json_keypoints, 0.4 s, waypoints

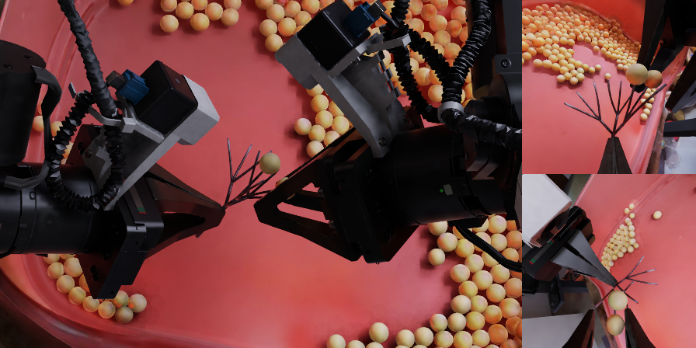R 324 -78 130, 3 82 -57, 61 -46 -64, 27. L 324 -24 94, 13 -82 -55, -84 -39 39, 0. Camera 132 -74 792, 30 2 -95, 1 -100 -1
{"right": {"points": [321.1, -176.3, 198.4, 309.6, -66.7, 145.3, 338.6, -88.6, 115.0]}, "left": {"points": [308.6, 74.9, 160.1, 315.3, -27.8, 97.5, 332.1, -20.0, 89.8]}}

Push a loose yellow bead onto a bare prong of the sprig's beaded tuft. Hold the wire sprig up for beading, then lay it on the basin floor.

{"right": {"points": [321.6, -183.6, 200.8, 312.6, -73.6, 147.9, 341.8, -96.5, 117.3]}, "left": {"points": [307.5, 75.6, 157.2, 312.5, -26.7, 93.8, 329.2, -19.0, 85.8]}}
